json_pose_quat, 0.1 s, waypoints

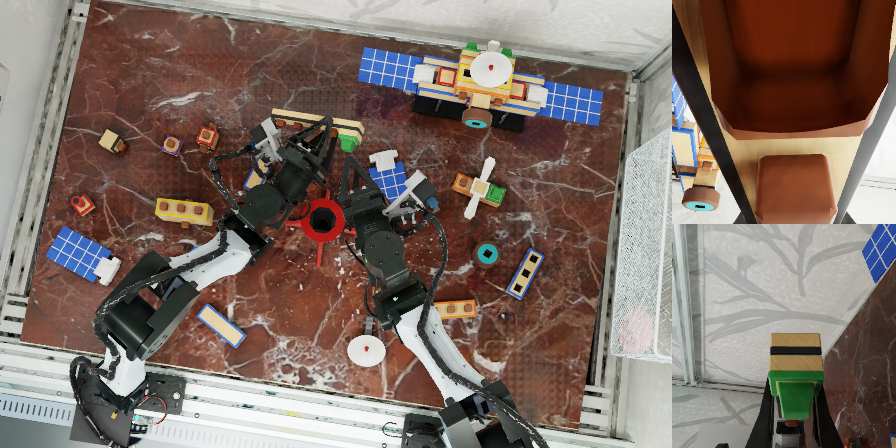R 417 -50 225, 91 39 -14, -3 -28 -96, 53. L 488 6 202, 90 -43 9, 4 28 96, 31. Camera 126 -62 1361, 17 3 -98, 15 -99 0
{"right": {"position": [0.417, -0.050, 0.225], "rotation": [0.499, -0.677, 0.336, -0.424], "gripper": 0.053}, "left": {"position": [0.488, 0.006, 0.202], "rotation": [0.672, 0.518, 0.433, 0.305], "gripper": 0.031}}

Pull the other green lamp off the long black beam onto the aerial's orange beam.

{"right": {"position": [0.435, -0.045, 0.220], "rotation": [0.499, -0.679, 0.333, -0.423], "gripper": 0.054}, "left": {"position": [0.488, 0.005, 0.202], "rotation": [0.675, 0.515, 0.431, 0.306], "gripper": 0.000}}
